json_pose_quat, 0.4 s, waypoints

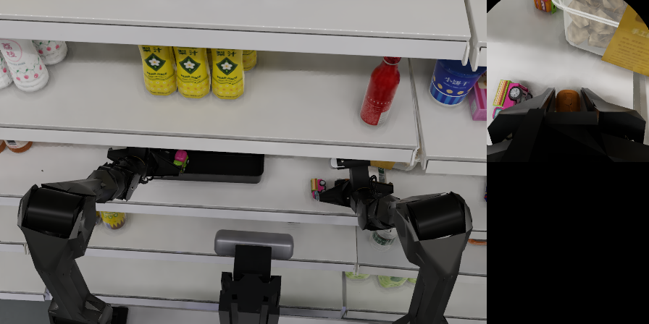R 364 -199 34, 66 13 -74, 20 -98 0, 26. L 383 229 84, 68 -14 -72, 20 98 0, 41. Camera -255 -9 1248, 48 3 -88, 7 -100 0
{"right": {"position": [0.364, -0.199, 0.034], "rotation": [0.034, -0.929, -0.093, -0.357], "gripper": 0.026}, "left": {"position": [0.383, 0.229, 0.084], "rotation": [0.372, 0.096, 0.922, -0.037], "gripper": 0.041}}

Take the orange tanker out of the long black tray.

{"right": {"position": [0.366, -0.199, 0.035], "rotation": [0.035, -0.926, -0.097, -0.362], "gripper": 0.041}, "left": {"position": [0.381, 0.227, 0.084], "rotation": [0.369, 0.095, 0.924, -0.038]}}
